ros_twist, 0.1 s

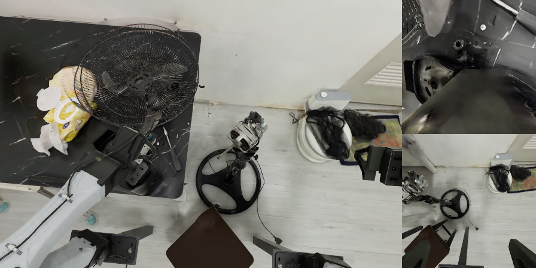R 277 -349 312, 47 3 -88, 3 -100 -2, 92. L 253 244 83, 26 11 -96, -50 -83 -23, 7. Camera 134 23 820, 30 3 -95, 9 -100 0

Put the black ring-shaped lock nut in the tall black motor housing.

right_twist: {linear: {x: 0.000, y: 0.000, z: 0.000}, angular: {x: 0.00, y: 0.00, z: 0.00}}
right_gripper: {position: 0.092}
left_twist: {linear: {x: -0.004, y: 0.002, z: -0.006}, angular: {x: 0.02, y: 0.00, z: -0.01}}
left_gripper: {position: 0.001}
